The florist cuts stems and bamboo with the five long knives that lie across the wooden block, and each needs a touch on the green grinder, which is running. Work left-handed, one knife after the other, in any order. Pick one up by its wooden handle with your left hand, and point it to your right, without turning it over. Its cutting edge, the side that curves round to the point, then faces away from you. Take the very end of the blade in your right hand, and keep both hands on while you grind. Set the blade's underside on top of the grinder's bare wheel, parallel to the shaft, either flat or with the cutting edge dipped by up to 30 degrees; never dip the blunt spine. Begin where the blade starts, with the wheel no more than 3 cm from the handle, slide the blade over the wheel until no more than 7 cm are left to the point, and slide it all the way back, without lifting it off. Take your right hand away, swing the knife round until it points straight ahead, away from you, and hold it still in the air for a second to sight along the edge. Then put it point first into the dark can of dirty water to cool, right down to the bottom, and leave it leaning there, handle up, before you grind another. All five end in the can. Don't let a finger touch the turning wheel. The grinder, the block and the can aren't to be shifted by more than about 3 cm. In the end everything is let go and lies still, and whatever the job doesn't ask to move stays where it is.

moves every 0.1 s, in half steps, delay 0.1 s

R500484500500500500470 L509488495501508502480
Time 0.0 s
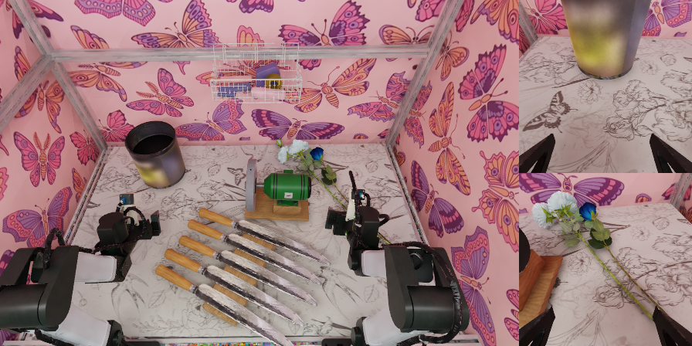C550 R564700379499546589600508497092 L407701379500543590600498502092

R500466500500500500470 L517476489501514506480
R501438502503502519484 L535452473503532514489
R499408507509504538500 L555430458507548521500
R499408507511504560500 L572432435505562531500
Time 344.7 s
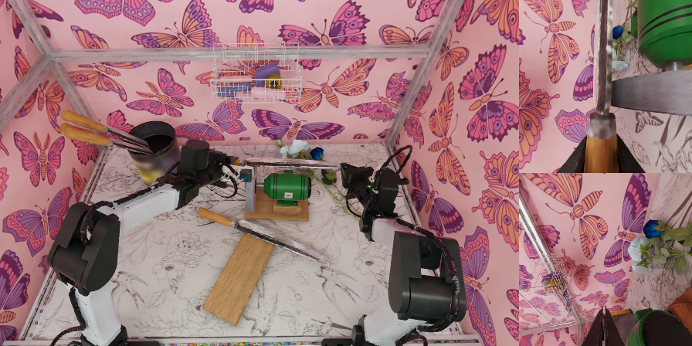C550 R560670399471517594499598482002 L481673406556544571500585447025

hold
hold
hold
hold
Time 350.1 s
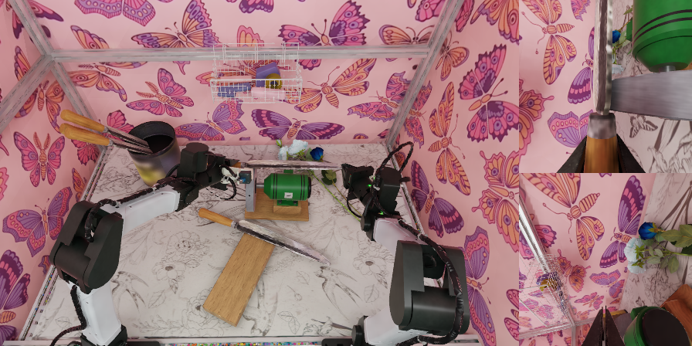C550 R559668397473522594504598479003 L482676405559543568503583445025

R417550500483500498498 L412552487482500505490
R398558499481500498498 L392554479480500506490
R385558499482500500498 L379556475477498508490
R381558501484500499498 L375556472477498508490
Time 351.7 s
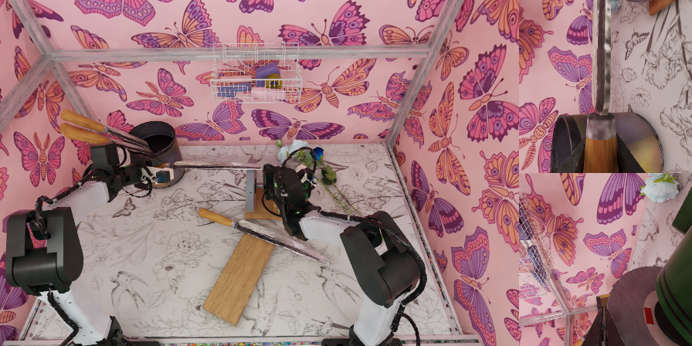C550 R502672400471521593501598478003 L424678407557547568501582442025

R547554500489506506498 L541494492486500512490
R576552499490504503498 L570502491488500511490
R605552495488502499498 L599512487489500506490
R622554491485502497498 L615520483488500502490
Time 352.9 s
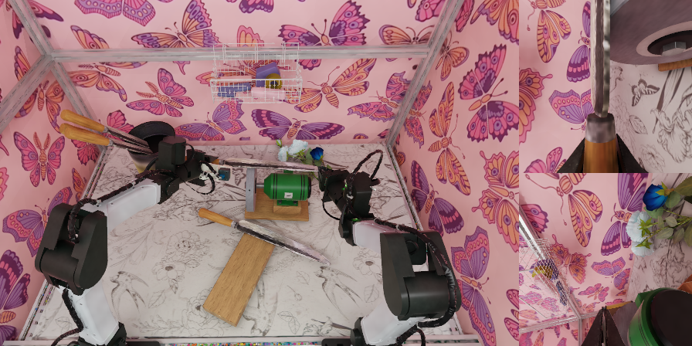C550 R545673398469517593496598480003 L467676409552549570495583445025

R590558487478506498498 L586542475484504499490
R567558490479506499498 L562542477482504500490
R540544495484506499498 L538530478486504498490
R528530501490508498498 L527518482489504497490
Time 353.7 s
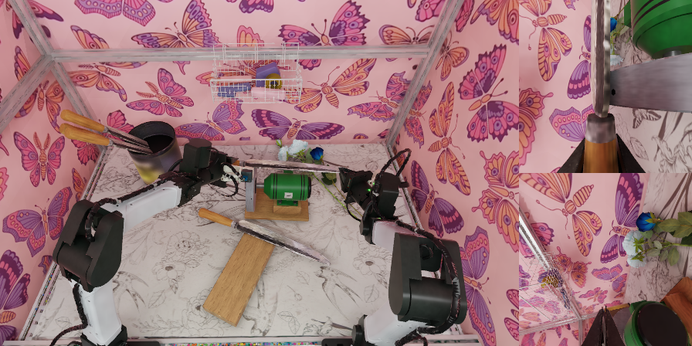C550 R559671397468520593497598478003 L481675407553548570496584445025

R509412509508508494498 L504406482504504491490
R506438508506508499498 L502424483503504494490
R506472508503508501498 L502452481
R507488510500508500498 L502468483496504497490
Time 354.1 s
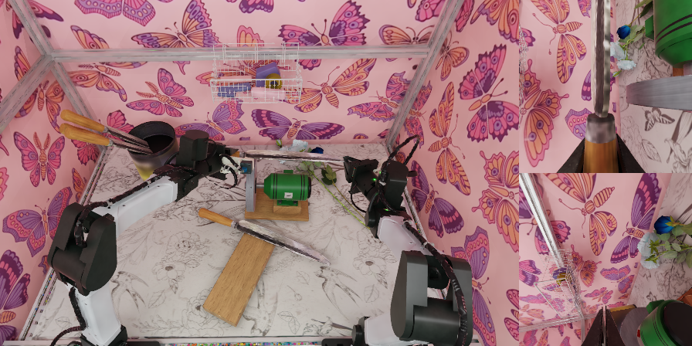C550 R559660397469517594500598482003 L481666408555544571499585448025

R506486511501508502498 L501466484
R506482512503506501498 L502464486
R506480512504506500498 L502462487500504496490
R506478512504506500498 L502460487502504495490
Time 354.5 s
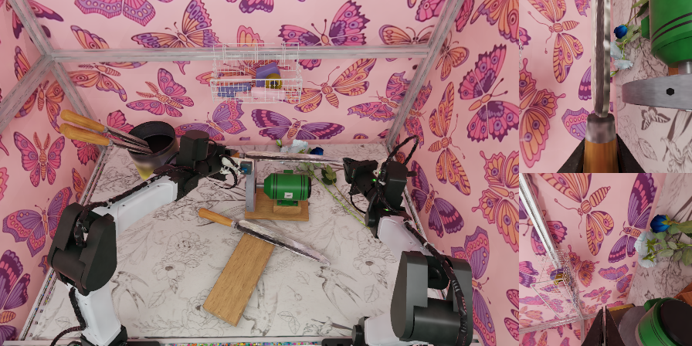C550 R559661396469519593500598480003 L481667407554546570498584446025

R506478512506506499498 L502462487502504495490
R507482510506506499498 L504468487502504495490
R511492508504508500498 L508476489500506496490
R512498505502508499498 L511484490500506496490
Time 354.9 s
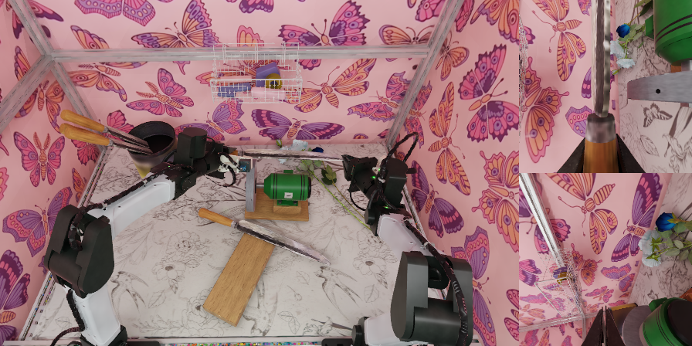C550 R558658397469518593500598481003 L480664407554546571498585447025

R513500504502508499498 L512488494500506496490
R513502504502506499498 L510492493500506496490
R511502503 L511492494500504496490
R508504503 L509494495
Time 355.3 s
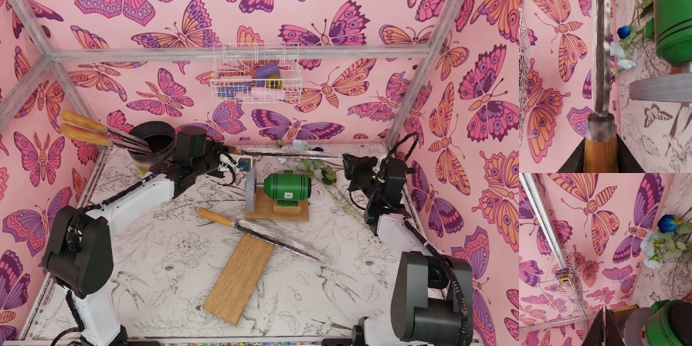C550 R558658397470517594499598482003 L480663407554545571498585447025

R505504502 L507498496
R503506501 L505500497
R503508501 L504500498
R500508500
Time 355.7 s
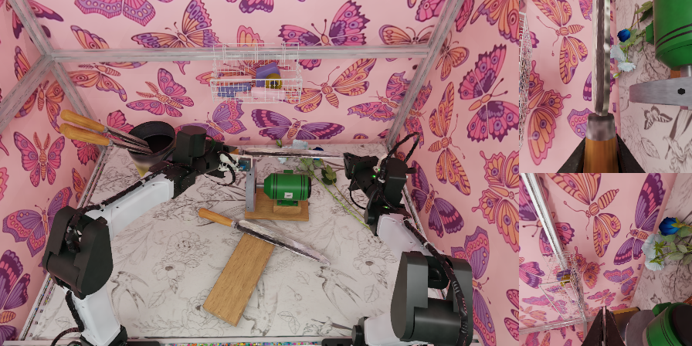C550 R559657398471516594500599483003 L481662406556545570499584447025

R500508500
R500508500
R499508498
R499508498
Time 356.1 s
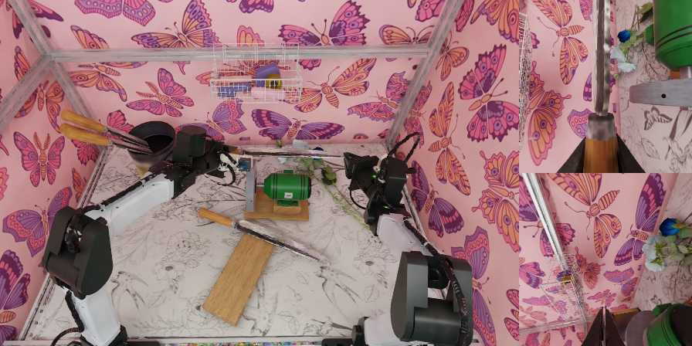C550 R559657398472516595500599483002 L481662406556545570499584447025

R499508498
R499508498
R499508498
R499508498
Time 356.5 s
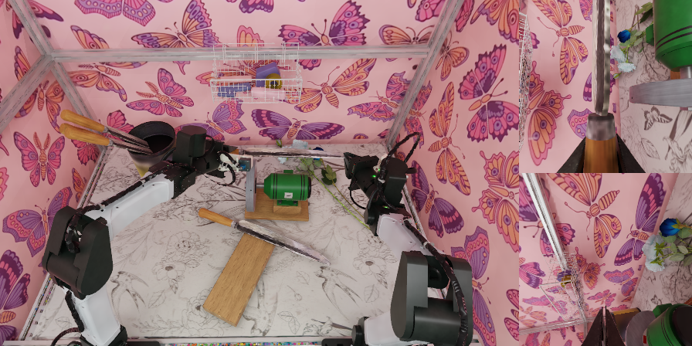C550 R559657398472516595500599484002 L481662406556545570499584447025

R499508498
R497506499
R496506497
R496506497
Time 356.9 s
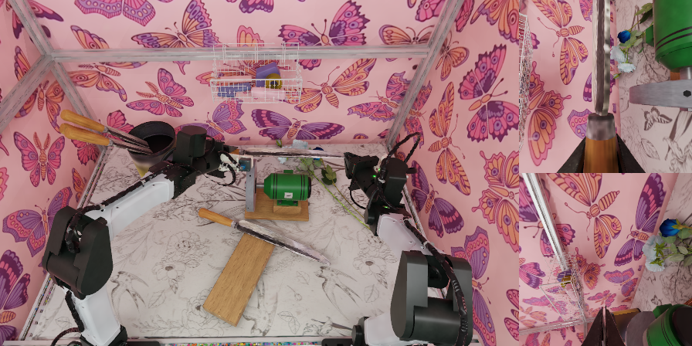C550 R559657398472516595500599484002 L481662406556545570499584446025

R496506497
R496506497
R496506497
R497506499
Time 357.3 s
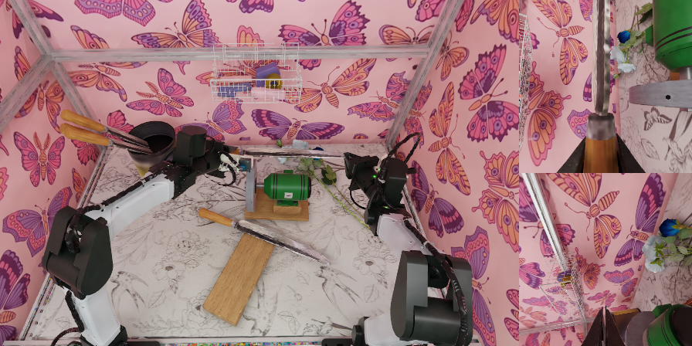C550 R559657398472516595499599484002 L481662406556545570499584446025

R497504499
R497504499
R497504499
R497502499
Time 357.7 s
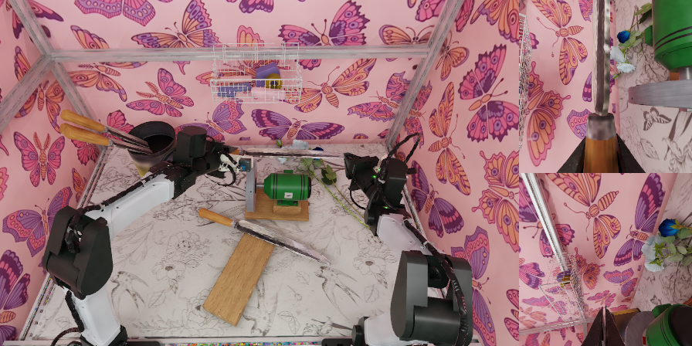C550 R559658398472516595499599483002 L481662406556545569499584446025

hold
R497502499
R497502499
hold
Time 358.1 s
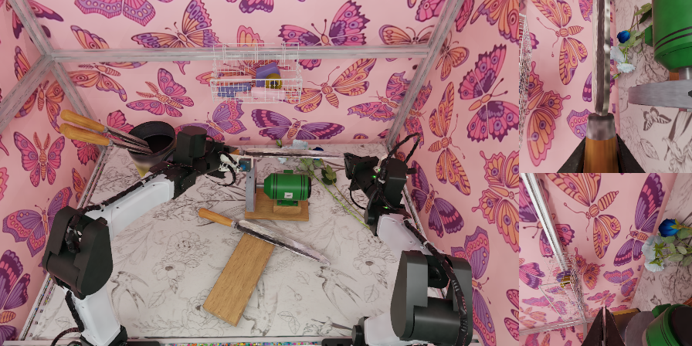C550 R559658398472516595499599483002 L481662406556545569499584446025

hold
hold
hold
hold
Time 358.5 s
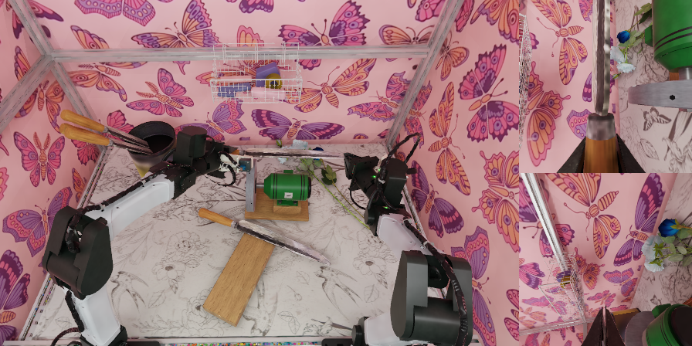C550 R559658398472516595499599483002 L481662406556545569499584446025

hold
hold
hold
hold
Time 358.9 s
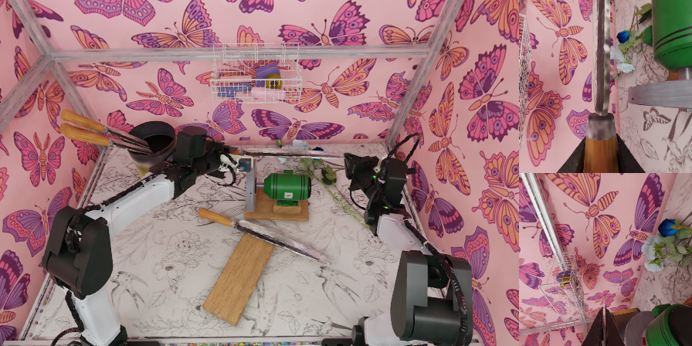C550 R559658398472516595499599483002 L481663406556545569499584446025

hold
hold
hold
hold
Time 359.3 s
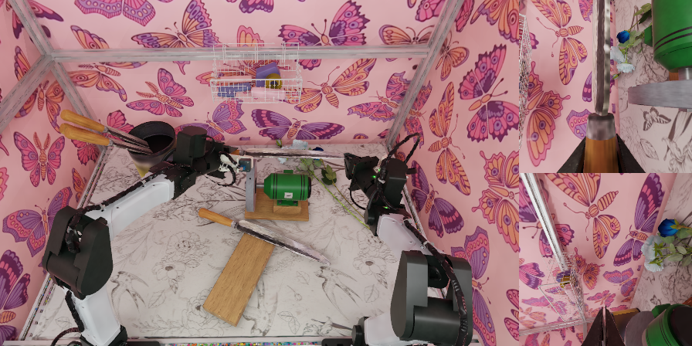C550 R559658398472516595499599483002 L481663406556545569499584446025

hold
hold
hold
hold
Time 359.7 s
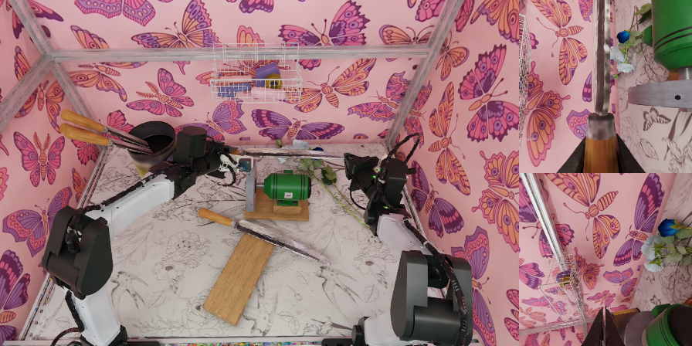C550 R559658398472516595499599483002 L481663406556545569499584446025

hold
hold
hold
hold
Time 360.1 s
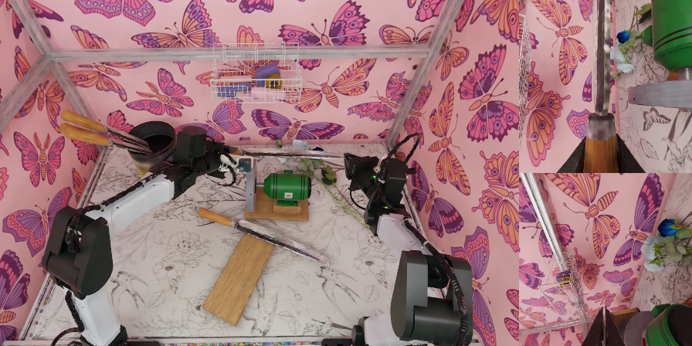C550 R559658398472516595499599483002 L481663406556545569499584446025

hold
hold
hold
hold
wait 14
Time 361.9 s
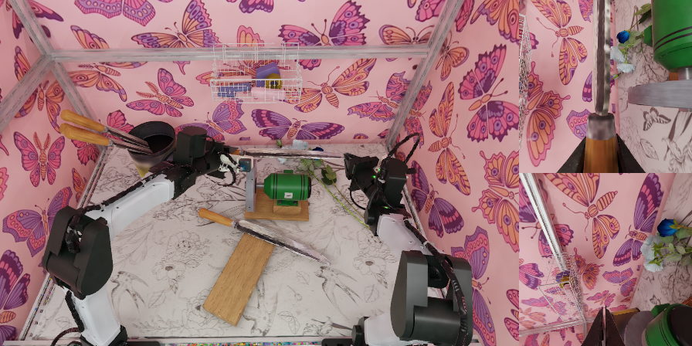C550 R559658398472517595499598483002 L482662406556545569499584446025

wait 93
R500500500500500500540
R499500498500500500540
R503500496499500498540
R505500493499502498521
R511496469499502498514
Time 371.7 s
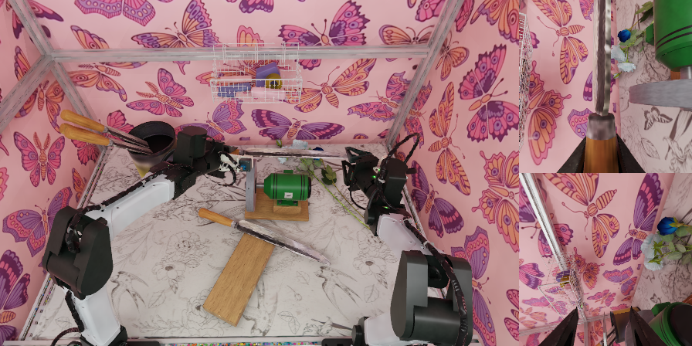C550 R559658398471517594499598482053 L481662406555545570499585447025

R519492445
R527486421 L495490496
R527484414 L489480492
R519498441496498497500 L464466487504492507490
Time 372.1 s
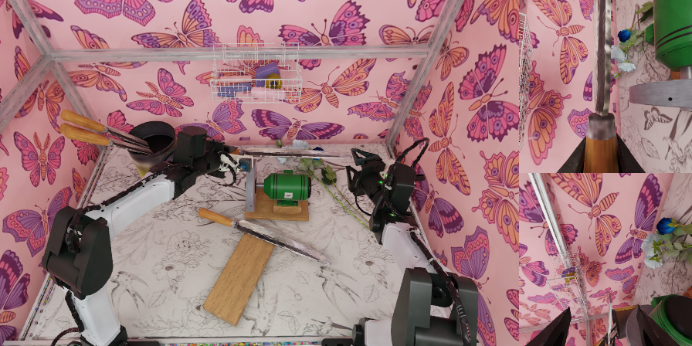C550 R562654391472515595498599484061 L481662406556545570499585447025

R508518469494494497500 L440456479505482513490
R500538496489494497500 L405450473508466523490
R496546509489496497500 L376456470508454529490
R498542510491500496500 L353476468505442536490
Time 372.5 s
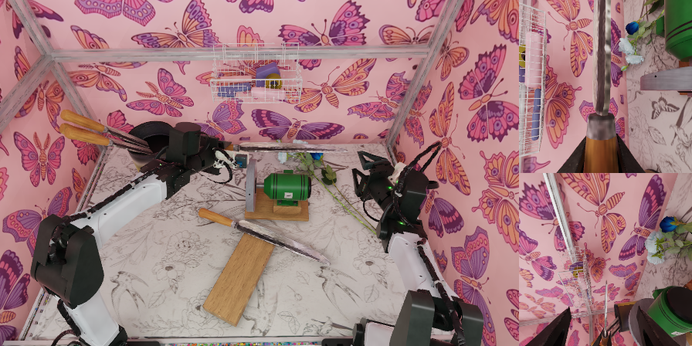C550 R563651386471513595498599486061 L477655404551543575499587451025

R500530504494500497500 L339500468501434540490
R502516499 L333512465496428540490
R502512499 L330512460495424539490
R502512499 L327502450497422533490
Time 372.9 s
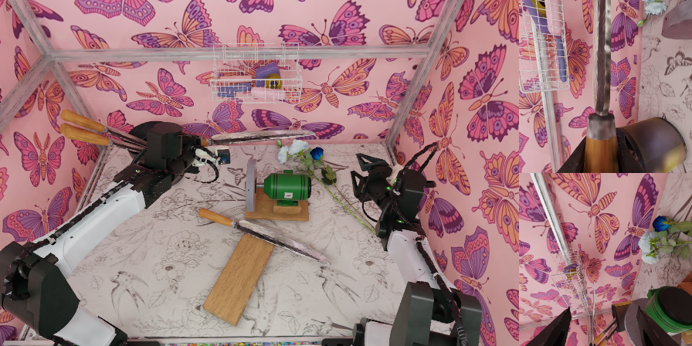C550 R563655387470516594497598482061 L456645399519541589499591458025

R502512499 L326490442500422531490
R502512499 L325482431504420525490
R502512499 L325480424507418521490
R502510499 L332480416508416516490
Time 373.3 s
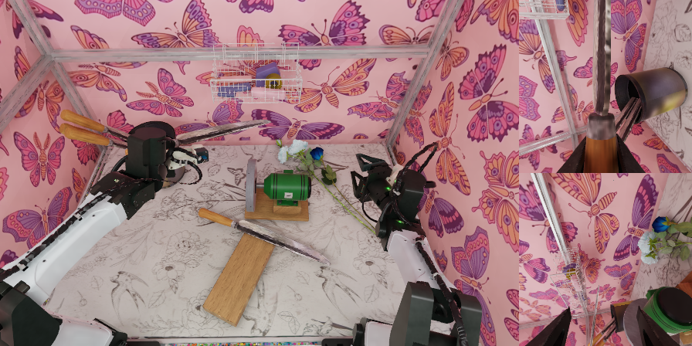C550 R563655387470516594499598483061 L434638392485537592501593463025

R502508499 L337482411509414513490
R503504501 L345482405514414511490
R501502502 L350482398515414508490
L361484392519416506490
